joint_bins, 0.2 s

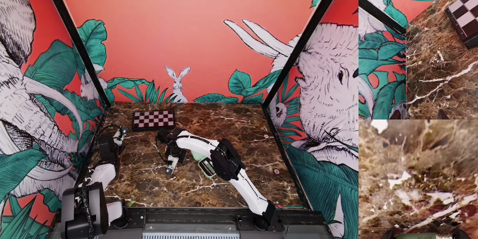R joints 54 140 117 -66 3 -108, 291 70 16, 4 -2 -100, 33 94 -1, 55. L joints 9 70 24 21 -5 43, 352 397 139, 85 28 -44, -7 -77 -64, 34. Camera -121 55 880, 63 0 -78, 1 -100 1

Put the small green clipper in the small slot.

128 128 128 128 127 128 142 128 128 128 128 128 128 95
